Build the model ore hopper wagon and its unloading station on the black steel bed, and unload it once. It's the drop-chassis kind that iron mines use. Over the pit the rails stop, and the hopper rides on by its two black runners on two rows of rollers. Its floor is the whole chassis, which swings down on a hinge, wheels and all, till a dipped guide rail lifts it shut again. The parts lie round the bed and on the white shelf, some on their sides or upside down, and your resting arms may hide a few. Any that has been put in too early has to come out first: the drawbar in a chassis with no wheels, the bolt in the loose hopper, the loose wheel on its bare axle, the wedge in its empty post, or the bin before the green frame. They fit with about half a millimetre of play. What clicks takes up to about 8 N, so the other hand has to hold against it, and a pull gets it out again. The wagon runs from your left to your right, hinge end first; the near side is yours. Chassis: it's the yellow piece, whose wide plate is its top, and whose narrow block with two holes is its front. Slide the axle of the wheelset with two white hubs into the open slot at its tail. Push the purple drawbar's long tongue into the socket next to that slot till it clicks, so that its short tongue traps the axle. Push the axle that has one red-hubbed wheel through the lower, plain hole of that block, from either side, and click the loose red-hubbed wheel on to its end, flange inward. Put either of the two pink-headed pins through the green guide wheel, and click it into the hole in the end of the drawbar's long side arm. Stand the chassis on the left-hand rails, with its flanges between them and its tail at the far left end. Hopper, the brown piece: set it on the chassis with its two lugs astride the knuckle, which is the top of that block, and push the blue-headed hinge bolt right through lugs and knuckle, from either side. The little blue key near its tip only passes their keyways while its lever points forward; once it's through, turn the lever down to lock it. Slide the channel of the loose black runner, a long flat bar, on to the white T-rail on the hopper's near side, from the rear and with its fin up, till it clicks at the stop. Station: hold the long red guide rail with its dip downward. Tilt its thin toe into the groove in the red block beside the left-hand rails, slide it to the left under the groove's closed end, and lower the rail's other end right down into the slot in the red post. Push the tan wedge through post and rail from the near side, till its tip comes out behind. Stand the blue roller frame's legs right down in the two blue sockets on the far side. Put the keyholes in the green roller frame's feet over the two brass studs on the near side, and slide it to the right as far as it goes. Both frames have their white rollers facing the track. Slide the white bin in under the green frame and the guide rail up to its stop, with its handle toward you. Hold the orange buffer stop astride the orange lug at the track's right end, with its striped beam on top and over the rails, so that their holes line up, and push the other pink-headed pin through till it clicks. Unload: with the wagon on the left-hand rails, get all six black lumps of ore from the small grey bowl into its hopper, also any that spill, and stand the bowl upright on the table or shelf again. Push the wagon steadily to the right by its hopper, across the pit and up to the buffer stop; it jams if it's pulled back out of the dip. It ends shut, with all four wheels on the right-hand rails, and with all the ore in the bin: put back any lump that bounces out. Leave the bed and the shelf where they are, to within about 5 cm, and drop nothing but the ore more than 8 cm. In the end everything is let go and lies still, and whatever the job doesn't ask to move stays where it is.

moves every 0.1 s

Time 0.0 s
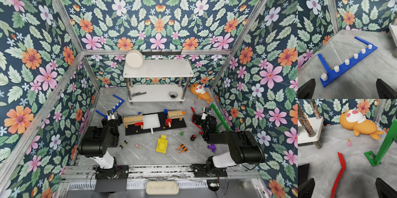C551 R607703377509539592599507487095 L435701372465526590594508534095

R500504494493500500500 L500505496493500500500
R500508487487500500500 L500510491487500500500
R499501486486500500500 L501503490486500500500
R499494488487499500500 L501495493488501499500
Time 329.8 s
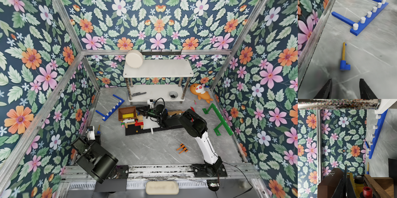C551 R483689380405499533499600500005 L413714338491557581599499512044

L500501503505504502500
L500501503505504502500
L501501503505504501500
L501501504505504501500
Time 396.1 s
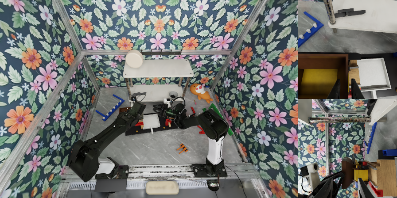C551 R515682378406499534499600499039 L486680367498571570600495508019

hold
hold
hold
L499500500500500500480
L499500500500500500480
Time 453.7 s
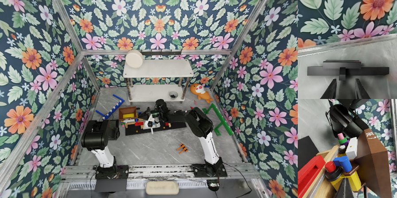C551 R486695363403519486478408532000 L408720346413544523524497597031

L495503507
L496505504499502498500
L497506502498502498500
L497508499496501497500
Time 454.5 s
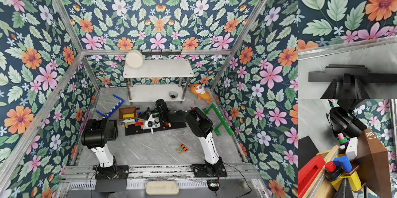C551 R486695363403519486478408532000 L405721345412543520522499598031

L501505502498503497500
L501505502498503497500
L501505502498502497500
L501504502499502498500
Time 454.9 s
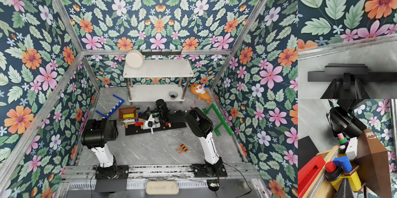C551 R486695363403519486478408532000 L406722345413545521523500597031

L501503502
L500501502
L500500501
hold
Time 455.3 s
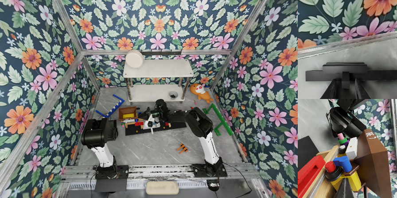C551 R486695363403519486478408532000 L406723345414546521524501597031

hold
hold
L500499500500500500469
L500499500500500500469
L500499500500500500488
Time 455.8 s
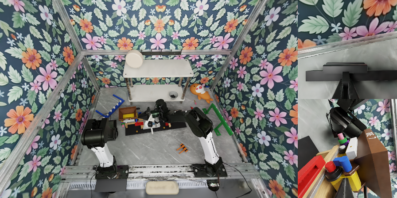C551 R486695363403519486478408532000 L406723345414546522525501597009

L500499500500500500491
L500499500500500500491
L500499500500500500491
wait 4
L502494495494501499491
L503488490488503498491
L507481491486510496491
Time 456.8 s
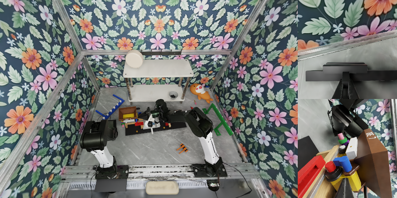C551 R486695363403519486478408532000 L406720344415548521526505596009

L510477496486516495491
L513481495486521493491
L515487490483523493491
L516492487482524492491
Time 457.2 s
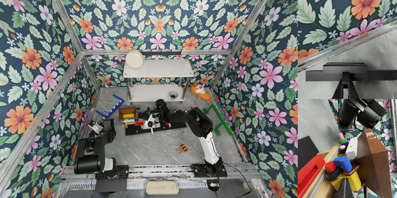C551 R486695363403519486478408532000 L410711342422555531544510589009

L516492487483524492491
L517490488485524492491
L519489488486524492491
L519487490488524492491
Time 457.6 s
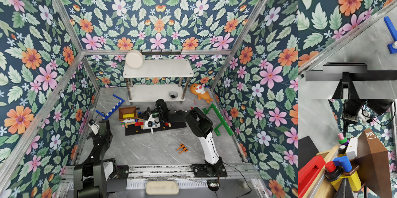C551 R486695363403519486478408532000 L414705338434563541562515577009

L519484493490524492491
L519478496492522492491
L519472499495522493491
L520470500496519493491
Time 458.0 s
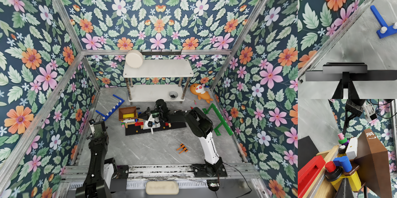C551 R486695363403519486478408532000 L418700334447571546576516563009

L520470498496517493491
L522472500497515494491
L521472502498513495491
L521475505500511496491
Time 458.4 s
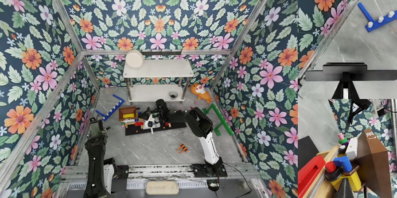C551 R486695363403519486478408532000 L423693332458577548584514552009

L519476508501509497491
L517478510503508498491
L515479511504506498491
L513480513505505498491
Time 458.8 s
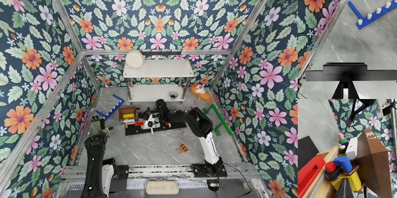C551 R486695363403519486478408532000 L428690333463579549589514544009

L512480514506505498491
L510480514506504498491
L510481513506503498491
L511482513506503497491
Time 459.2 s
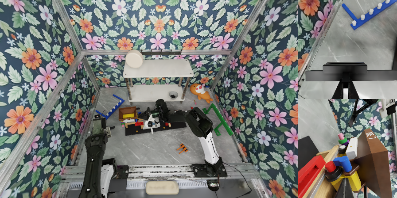C551 R486695363403519486478408532000 L431688334466579551591513539009

L511484512505502497491
L511485511504502496491
L511486510504502496491
L511486510504502496491
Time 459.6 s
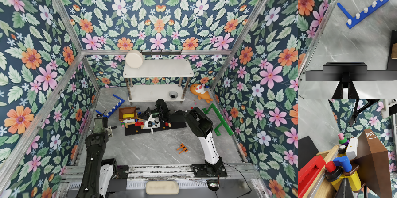C551 R486695363403519486478408532000 L434687334469580551592512536009

L511486510504502496491
L512486510504502496491
L512486510504502496491
L512487510503502496491
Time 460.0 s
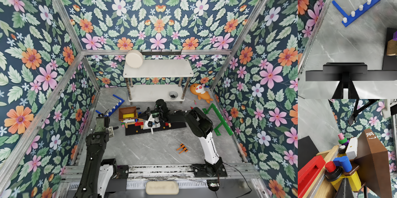C551 R486695363403519486478408532000 L437687334473582550594511533009

L512487509503502496491
L512487509503502495491
L513488509503502495491
L513488509503502495491
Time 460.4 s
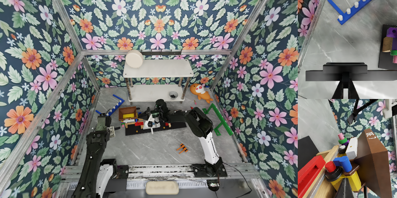C551 R486695363403519486478408532000 L440687334476584549595510530009

L513488510503503495491
L513488509503502495491
L513488510503502495491
L514488510503502495491
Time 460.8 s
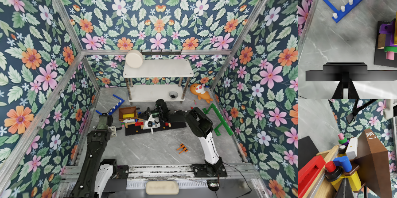C551 R486695363403519486478408532000 L443687334480586548596508526009

L513489509503502495491
L514488509502503495491
L515488509502503495491
L518488510501504494491
